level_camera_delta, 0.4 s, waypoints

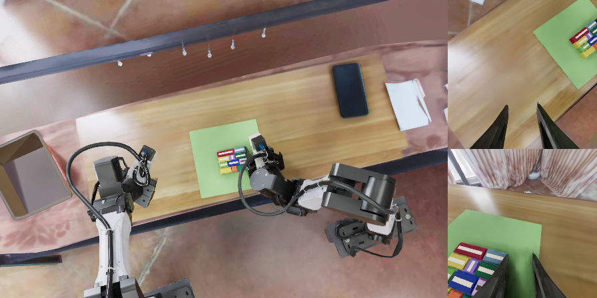R 77 1289 287, -36 48 80, 91 -1 42, 33. L -206 1232 193, 25 86 44, 90 -4 -44, 41. Camera 1304, 0 98 21, 100 0 0

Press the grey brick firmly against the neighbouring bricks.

R515514495499500494503 L500500500500500500499
